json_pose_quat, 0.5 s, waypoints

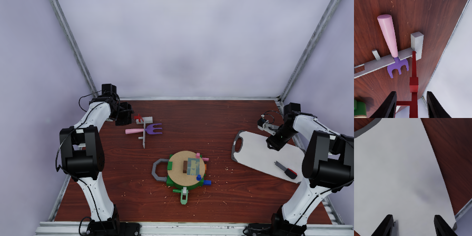R 372 -388 76, 24 -1 -97, 65 -74 17, 51. L 474 287 146, 49 -31 -82, 87 9 49, 43. Camera -155 47 862, 66 2 -75, 1 -100 -2
{"right": {"position": [0.372, -0.388, 0.076], "rotation": [0.047, 0.926, 0.358, 0.113], "gripper": 0.051}, "left": {"position": [0.474, 0.287, 0.146], "rotation": [0.296, 0.673, 0.675, 0.066], "gripper": 0.043}}

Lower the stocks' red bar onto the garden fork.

{"right": {"position": [0.302, -0.424, 0.071], "rotation": [0.031, 0.933, 0.355, 0.046]}, "left": {"position": [0.474, 0.288, 0.150], "rotation": [0.297, 0.675, 0.673, 0.068]}}
